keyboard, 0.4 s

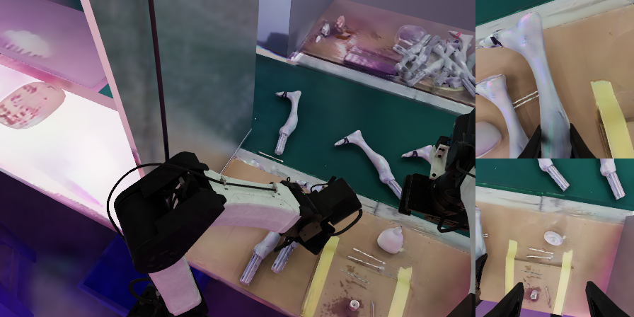R 335 616 381, 6 95 30, 95 4 -31, 65. L 146 759 430, 17 87 46, 77 17 -61, 26. Camera 809, 0 77 64, 100 0 0

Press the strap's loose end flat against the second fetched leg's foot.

R> a1 f1 L> a1 f10 x26
